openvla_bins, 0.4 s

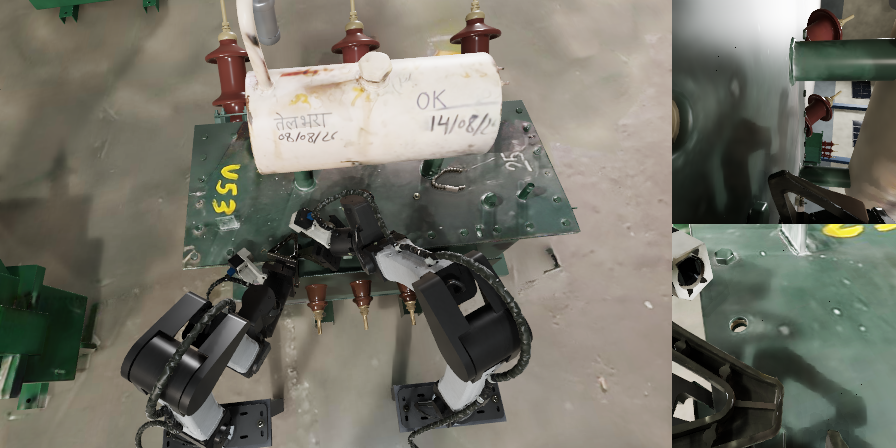R -73 44 838, -83 7 55, 23 -85 47, 45. L -92 52 827, 29 -78 56, 5 -57 -82, 77. Camera 803, -1 -38 -92

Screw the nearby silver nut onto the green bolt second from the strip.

129 127 130 127 109 92 110 128 127 126 129 129 129 209
